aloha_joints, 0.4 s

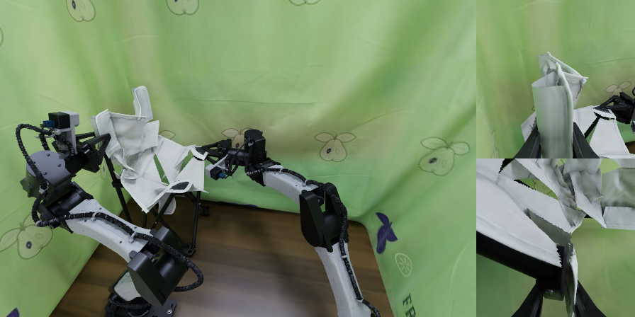R joints 41 132 115 16 -46 -93, 407 208 301, 7 100 -1, -5 2 100, 30. L joints 75 48 53 37 82 -39, 199 406 465, 98 -15 10, -15 -99 -5, 27. Camera -262 -47 799, 79 16 -60, 20 -98 0
[1.310, 0.838, 0.929, 0.649, 1.427, -0.679, 0.29, 0.711, 2.297, 2.008, 0.272, -0.796, -1.630, 0.32]

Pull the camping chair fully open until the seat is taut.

[1.316, 0.854, 0.857, 0.693, 1.460, -0.645, 0.71, 0.718, 2.311, 1.972, 0.318, -0.774, -1.650, 0.19]
